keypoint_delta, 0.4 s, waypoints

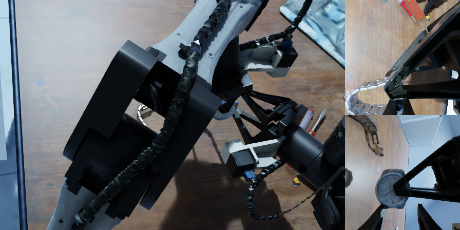R 290 598 359, -65 26 72, -10 -96 25, 46. L 255 597 353, 40 90 -19, 19 -28 -94, 9. Camera 698, 25 85 46, 96 -28 0

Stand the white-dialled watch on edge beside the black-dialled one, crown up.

R526480478520513504529527518 L497493493499503510503498492
